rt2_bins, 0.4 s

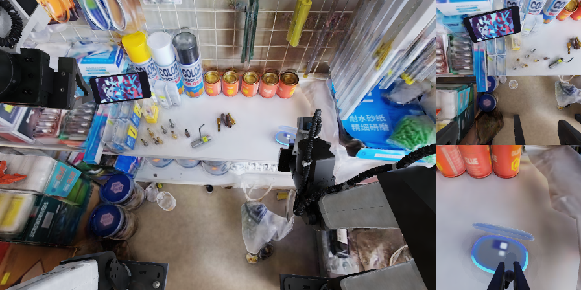R 357 -174 30, 86 -1 -50, 0 -100 1, 9. L 271 273 313, 45 1 -89, 0 -100 -1, 94. Camera 57 -7 575, 46 7 -89, 7 -100 -4

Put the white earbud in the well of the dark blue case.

0 128 128 128 129 128 127 243 128 128 128 128 128 128 0
